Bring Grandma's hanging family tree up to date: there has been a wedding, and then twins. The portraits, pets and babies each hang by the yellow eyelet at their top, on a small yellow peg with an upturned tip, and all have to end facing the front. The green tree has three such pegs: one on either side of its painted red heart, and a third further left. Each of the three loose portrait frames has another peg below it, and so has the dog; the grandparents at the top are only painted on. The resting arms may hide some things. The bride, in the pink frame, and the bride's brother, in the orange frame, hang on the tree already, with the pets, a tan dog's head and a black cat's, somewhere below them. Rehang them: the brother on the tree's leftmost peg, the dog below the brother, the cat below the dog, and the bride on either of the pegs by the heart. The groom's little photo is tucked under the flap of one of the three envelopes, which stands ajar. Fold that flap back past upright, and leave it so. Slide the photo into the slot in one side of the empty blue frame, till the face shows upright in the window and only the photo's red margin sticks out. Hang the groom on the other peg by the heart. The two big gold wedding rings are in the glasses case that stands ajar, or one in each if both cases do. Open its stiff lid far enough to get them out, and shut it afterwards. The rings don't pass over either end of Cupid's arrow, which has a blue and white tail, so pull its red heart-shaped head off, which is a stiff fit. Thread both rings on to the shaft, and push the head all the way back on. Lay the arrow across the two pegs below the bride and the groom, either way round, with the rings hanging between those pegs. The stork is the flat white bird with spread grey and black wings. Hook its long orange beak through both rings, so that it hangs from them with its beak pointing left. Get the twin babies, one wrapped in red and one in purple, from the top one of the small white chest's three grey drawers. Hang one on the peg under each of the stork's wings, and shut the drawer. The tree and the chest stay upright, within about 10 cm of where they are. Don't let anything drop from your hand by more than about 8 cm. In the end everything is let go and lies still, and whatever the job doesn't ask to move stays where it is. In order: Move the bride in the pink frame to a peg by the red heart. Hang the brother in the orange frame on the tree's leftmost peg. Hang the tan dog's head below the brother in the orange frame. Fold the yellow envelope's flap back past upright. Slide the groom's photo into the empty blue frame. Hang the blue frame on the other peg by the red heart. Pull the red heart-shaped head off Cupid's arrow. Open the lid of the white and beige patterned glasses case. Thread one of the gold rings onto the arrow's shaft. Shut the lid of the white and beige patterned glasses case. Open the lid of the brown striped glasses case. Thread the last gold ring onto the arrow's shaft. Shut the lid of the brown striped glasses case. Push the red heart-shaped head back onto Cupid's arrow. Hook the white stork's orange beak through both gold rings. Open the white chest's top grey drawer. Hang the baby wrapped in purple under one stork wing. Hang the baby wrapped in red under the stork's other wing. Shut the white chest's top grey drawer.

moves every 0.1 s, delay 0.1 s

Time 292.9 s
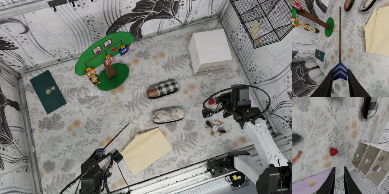C574 R586757319480586547466450579022 L456733259498571570558558443031

R486498487496504499479
R476498478495507497493
R470498472494510495500
R475499472494512494500
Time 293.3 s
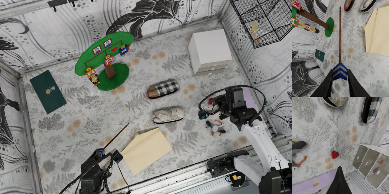C574 R580757315482588544466452581000 L456733259498571570558558443031

R480500472497515494500
R481500472501516494500
R480500471504516494500
R480499471508515496500
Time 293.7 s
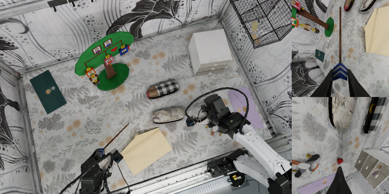C574 R569756306490590543469456584000 L456733259498571570558558443031

R481499473511515498500
R482499474513514500500
R482499475514513503500
R482501475515512504500
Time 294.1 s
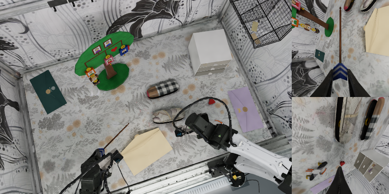C574 R559754296493585552473448581000 L456733259498571570558558443031

R482503476514511504500
R483505478513509504500
R486503483512509505500
R488500488511507506500
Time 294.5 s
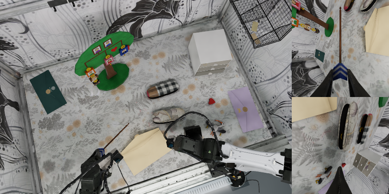C574 R551754287491579560477439576000 L456733259498571570558558443031

R489502497510506505500
R489505504509505505500
R489507507508503504500
R490506506507502504500
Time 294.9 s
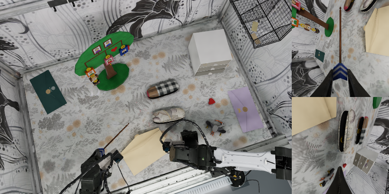C574 R546756284491574567484433572000 L456733259498571570558558443031

R494507506505501502500
R498509507504500500500
R500511508503500499500
R501512508503499498500
